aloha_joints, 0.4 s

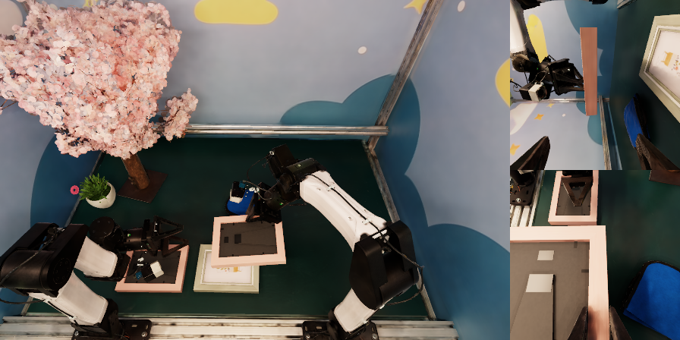R joints 27 93 79 -59 -36 -57, 266 -61 185, -6 63 -77, 100 2 -6, 21. L joints -2 94 11 89 82 84, 219 132 155, 11 -99 0, -1 0 -100, 83. Camera -130 -75 868, 64 0 -77, 1 -100 0
[-0.031, 1.641, 0.192, 1.558, 1.432, 1.460, 0.89, 0.468, 1.618, 1.383, -1.036, -0.627, -1.002, 0.22]

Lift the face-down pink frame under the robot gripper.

[-0.031, 1.641, 0.192, 1.558, 1.432, 1.460, 0.90, 0.555, 1.673, 1.480, -0.942, -0.597, -0.861, 0.00]
